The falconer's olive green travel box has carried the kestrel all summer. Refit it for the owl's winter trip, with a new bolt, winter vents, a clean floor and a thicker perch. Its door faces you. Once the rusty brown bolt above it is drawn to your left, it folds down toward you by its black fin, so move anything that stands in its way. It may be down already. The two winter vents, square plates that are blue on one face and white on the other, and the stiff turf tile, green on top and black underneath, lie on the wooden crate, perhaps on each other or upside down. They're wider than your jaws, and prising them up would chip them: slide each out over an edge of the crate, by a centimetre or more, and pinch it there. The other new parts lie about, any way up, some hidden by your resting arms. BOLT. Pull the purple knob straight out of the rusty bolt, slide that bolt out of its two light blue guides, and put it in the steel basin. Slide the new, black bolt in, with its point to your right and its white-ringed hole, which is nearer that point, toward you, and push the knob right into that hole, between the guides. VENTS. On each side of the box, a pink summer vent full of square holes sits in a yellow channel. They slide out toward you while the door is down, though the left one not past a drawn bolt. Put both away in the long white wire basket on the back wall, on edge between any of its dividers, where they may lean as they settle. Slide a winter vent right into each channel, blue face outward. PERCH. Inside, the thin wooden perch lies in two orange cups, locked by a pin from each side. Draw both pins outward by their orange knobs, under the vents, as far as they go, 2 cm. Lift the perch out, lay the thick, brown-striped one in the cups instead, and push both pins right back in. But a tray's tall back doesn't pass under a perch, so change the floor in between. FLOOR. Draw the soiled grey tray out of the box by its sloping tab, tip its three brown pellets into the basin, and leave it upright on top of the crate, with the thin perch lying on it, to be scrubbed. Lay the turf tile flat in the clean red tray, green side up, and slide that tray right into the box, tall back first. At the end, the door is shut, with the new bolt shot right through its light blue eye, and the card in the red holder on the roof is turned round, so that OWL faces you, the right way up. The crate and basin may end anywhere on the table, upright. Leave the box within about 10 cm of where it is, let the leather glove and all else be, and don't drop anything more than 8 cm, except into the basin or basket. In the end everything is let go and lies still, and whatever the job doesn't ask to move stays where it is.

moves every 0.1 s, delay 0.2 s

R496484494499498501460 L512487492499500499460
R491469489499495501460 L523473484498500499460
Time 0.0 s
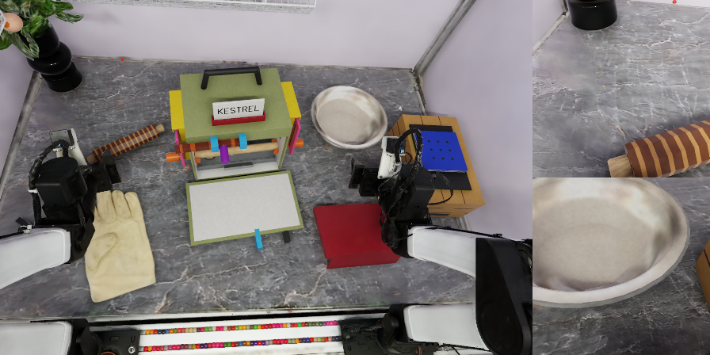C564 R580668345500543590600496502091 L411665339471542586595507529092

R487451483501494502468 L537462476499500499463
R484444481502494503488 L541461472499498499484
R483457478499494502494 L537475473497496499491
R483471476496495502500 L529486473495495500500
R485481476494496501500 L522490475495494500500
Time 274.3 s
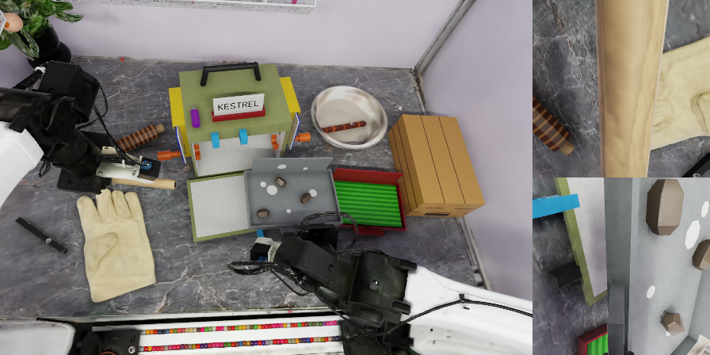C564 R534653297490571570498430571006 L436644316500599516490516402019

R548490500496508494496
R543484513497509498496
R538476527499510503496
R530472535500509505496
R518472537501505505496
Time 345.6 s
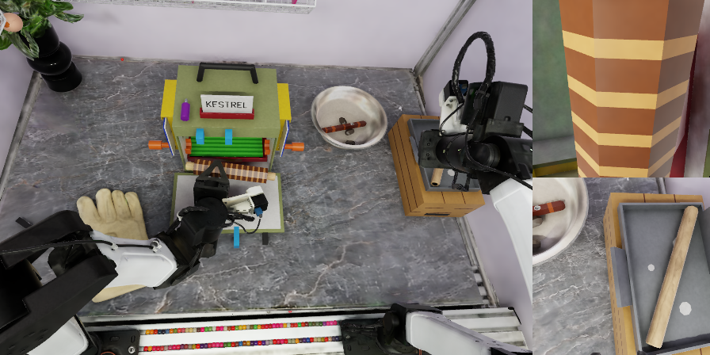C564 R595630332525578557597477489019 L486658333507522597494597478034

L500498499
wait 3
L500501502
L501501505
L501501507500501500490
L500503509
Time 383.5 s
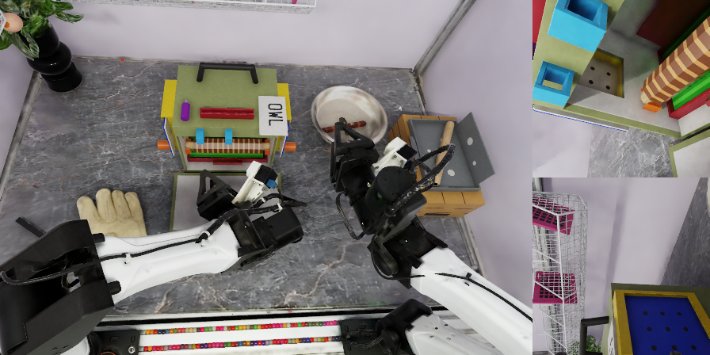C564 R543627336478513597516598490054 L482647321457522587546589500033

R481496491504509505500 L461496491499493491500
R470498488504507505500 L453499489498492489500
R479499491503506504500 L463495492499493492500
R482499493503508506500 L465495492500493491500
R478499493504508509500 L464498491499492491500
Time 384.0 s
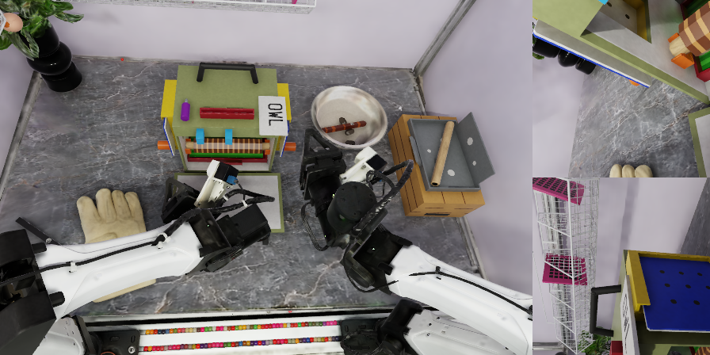C564 R528627331479508597513599494054 L466650317452532582558581503033

R467502490504507510500 L454501489498491490500
R479502493503506508500 L451499489498489488500
R496499497502507506500 L452499488498489487500
R508495499502506505500 L456500489498490488500
R507498500501504503500 L456502488498490489500
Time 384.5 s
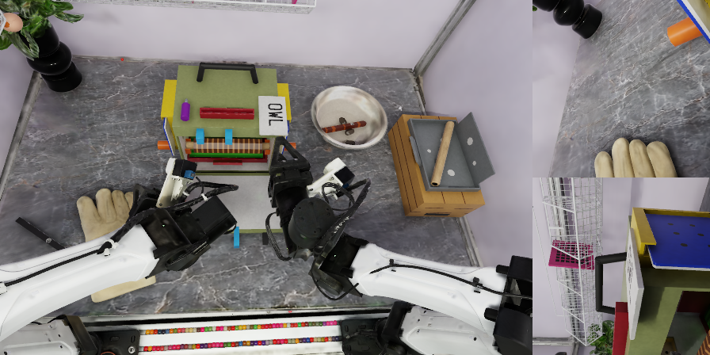C564 R514628327481504598507600498054 L451651314448541575569571509033

R506502500500503501500 L456503488497490489500
R504504500 L460502489496491490500
R503505499 L460503489496491490500
R502505500 L460504488495491490500
R501505500 L465505488495492492500
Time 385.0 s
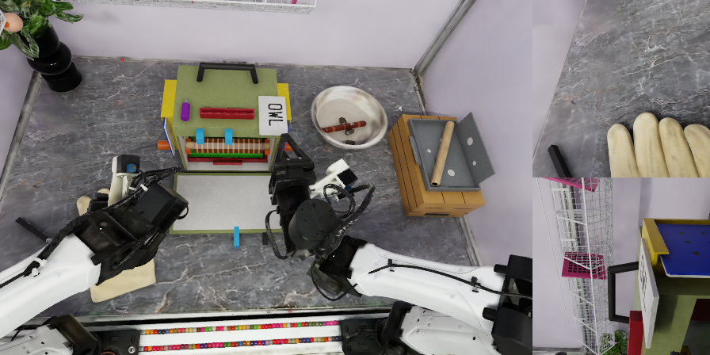C564 R516625327486500599502600500054 L433653310445552565580556522033

R501505500 L465505488495492491500
R500505499 L464506488495491489500
R500505499 L469505489496493491500
R500505499 L470506490496492490500
R501505500 L470508490495491488500
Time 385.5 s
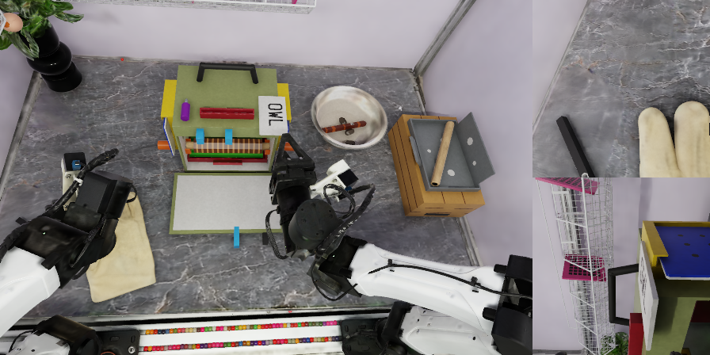C564 R516625328487500599501600500054 L415655306444564552583541538033

R500504500 L464509489495487486500
R500502500 L465509489496486485500
L471507493498487484500
L474506496499487484500
L478504500500486484500
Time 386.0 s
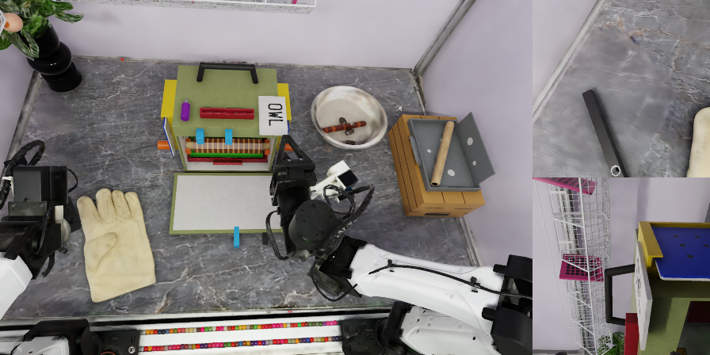C564 R517626327487501599502600500054 L400660301447576537578527556033

L482503501501487485500
L489501502501491489500
L491501500502490491500
L493501499501490491500
L491500499501489492500
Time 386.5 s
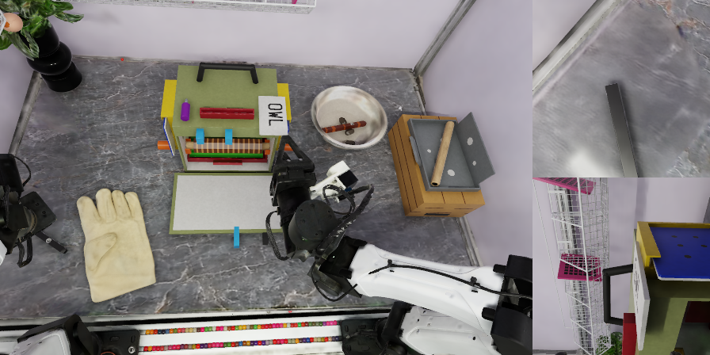C564 R517627327487501599503600499054 L392664300456586527570514570033

L493498499501491494500
L495499498500492494500
L496500498500492494500
L495501498499490494500
L495501497499490493500
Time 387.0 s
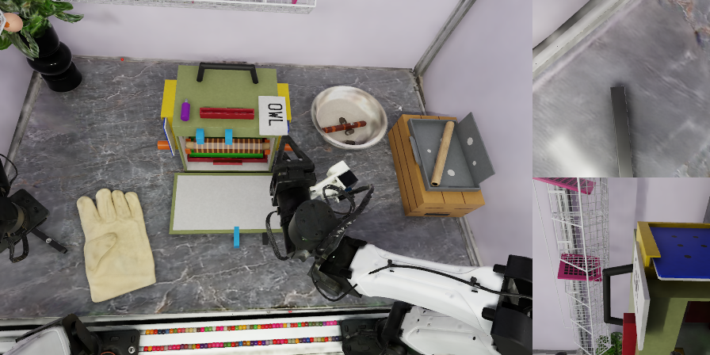C564 R517627327487501599503600499054 L389667300462590524561505579033

L496499497499492495500
L498497496499495497500
L500495496
L500495496
L499494495
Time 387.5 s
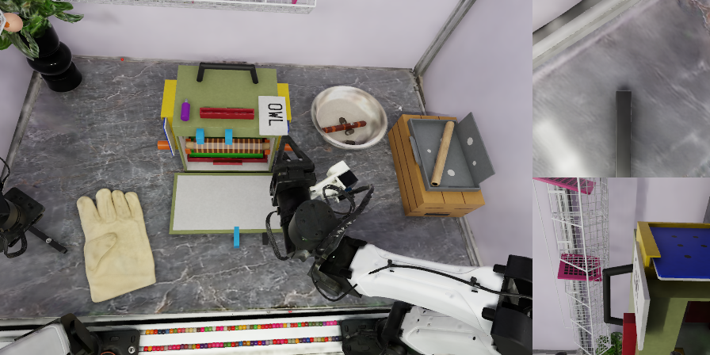C564 R517627327487501599503600499054 L388669300466592521552499585033

L499494495
L499495496
L499497496
L499498497
L499498498
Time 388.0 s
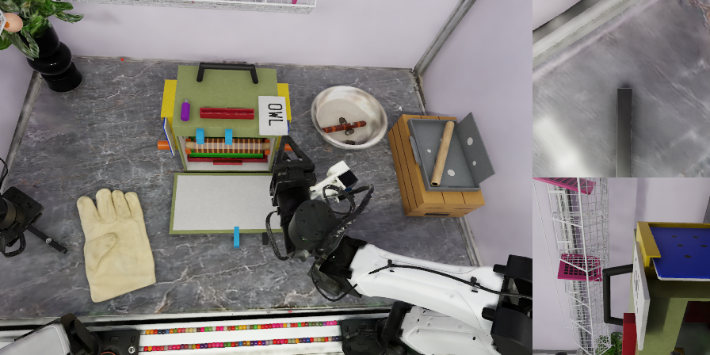C564 R517627327487501599503600499054 L388668300467592520552499586033

L498498499
L498497500
L498497501
L498498501
L499499501
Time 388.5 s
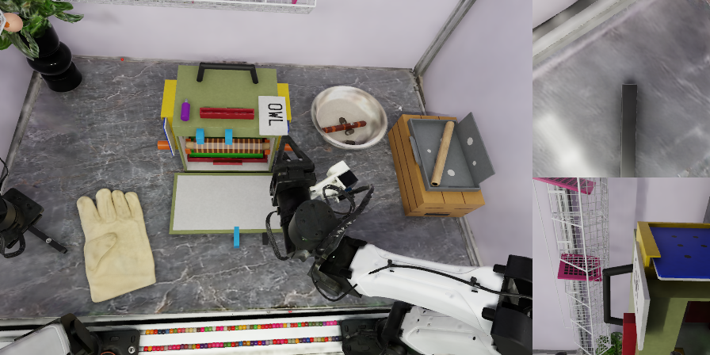C564 R517627327487501599503600499054 L388668299467593519552501586033

hold
hold
R499505505501500502500
R499510510502499504500
R498514514501499504500
R499515516501499503500
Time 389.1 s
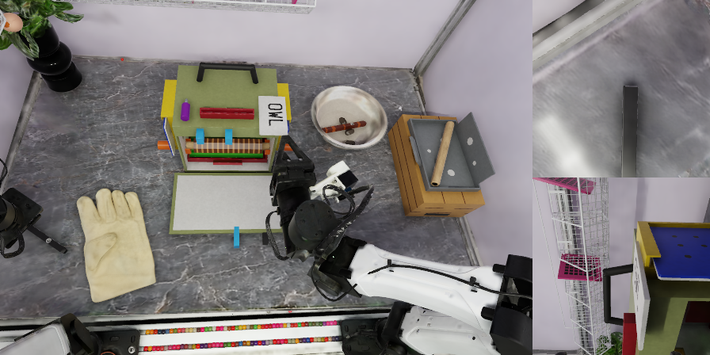C564 R516627328487501599503600499054 L388668299467592519552501586033

R497508516501499503500
R496504515500499502500
R496500511
R495493511502499503500
R495493512502499503500
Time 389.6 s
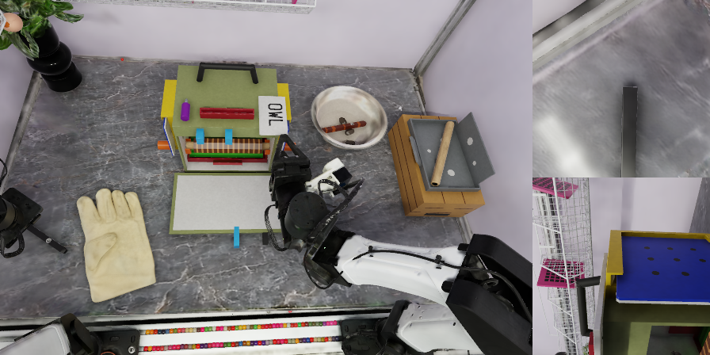C564 R517634333488503599505600497054 L388668299467592519552501586033

R496493513502500503500
R496492510502500503500
R496490509502500504500
R496490509502500503500
R497491511502500503500
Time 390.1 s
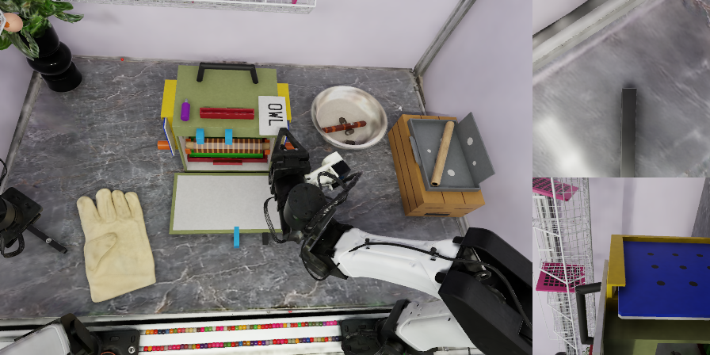C564 R517634337489503599504600498054 L387668299466592520552501586033

R497493509
R497496506
R496496504
R496496503
R496496503
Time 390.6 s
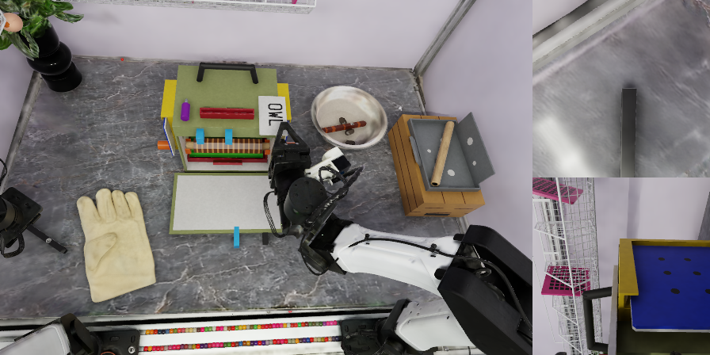C564 R517632339489502599503600499054 L387668299466592520552501586033

R496496503
R497497503
R498498502
hold
hold
